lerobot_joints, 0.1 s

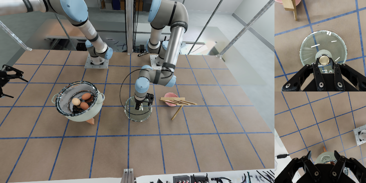R joints 61 -69 59 -75 -91 -279, 602 -550 362, -10 3 -99, -94 33 10, 88. L joints -106 -118 -93 -58 90 -92, 576 69 77, 0 0 -100, 97 -25 0, 47. Camera 870 11 807, -50 6 -86, 3 100 6
{"right_j1.pos": 61.3, "right_j2.pos": -69.3, "right_j3.pos": 58.9, "right_j4.pos": -74.7, "right_j5.pos": -90.9, "right_j6.pos": -278.7, "right_grip.pos": 100, "left_j1.pos": -106.0, "left_j2.pos": -118.4, "left_j3.pos": -93.0, "left_j4.pos": -58.1, "left_j5.pos": 90.2, "left_j6.pos": -92.2, "left_grip.pos": 54}

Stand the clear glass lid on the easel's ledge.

{"right_j1.pos": 61.3, "right_j2.pos": -69.3, "right_j3.pos": 58.9, "right_j4.pos": -74.7, "right_j5.pos": -90.9, "right_j6.pos": -278.7, "right_grip.pos": 100, "left_j1.pos": -103.9, "left_j2.pos": -110.0, "left_j3.pos": -93.7, "left_j4.pos": -62.1, "left_j5.pos": 88.7, "left_j6.pos": -95.0, "left_grip.pos": 8}
